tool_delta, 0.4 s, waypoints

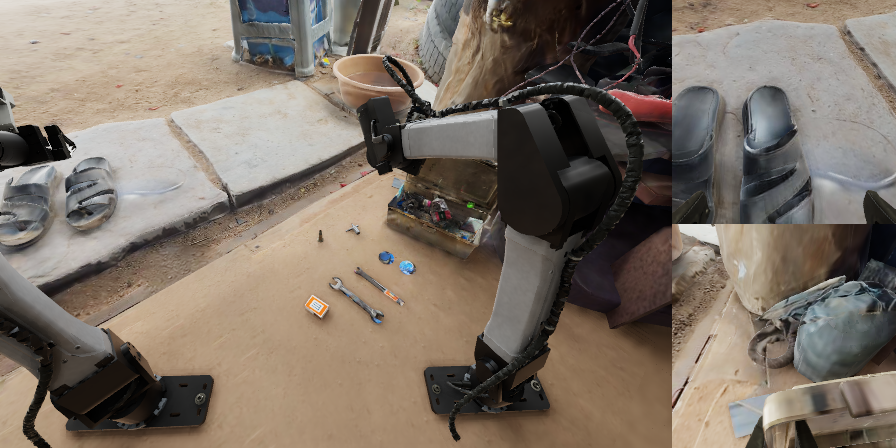R 216 397 580, 61 43 66, 75 -7 -65, 16. L -578 367 492, -23 59 77, 94 -8 34, 93. Camera 541, 4 75 66, 100 -5 0

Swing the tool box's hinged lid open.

R490509468498530505499 L500500500
